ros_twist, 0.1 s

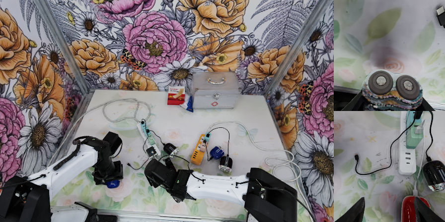R 217 64 85, 58 40 -71, 59 -81 2, 71. L 157 241 60, -15 -5 -99, 28 -96 1, 59. Camera -72 -7 836, 62 4 -78, 6 -100 -1

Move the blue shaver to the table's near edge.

right_twist: {linear: {x: -0.014, y: -0.156, z: 0.014}, angular: {x: -0.08, y: 0.14, z: -0.14}}
right_gripper: {position: 0.080}
left_twist: {linear: {x: -0.011, y: 0.001, z: -0.082}, angular: {x: 0.01, y: 0.04, z: -0.01}}
left_gripper: {position: 0.044}
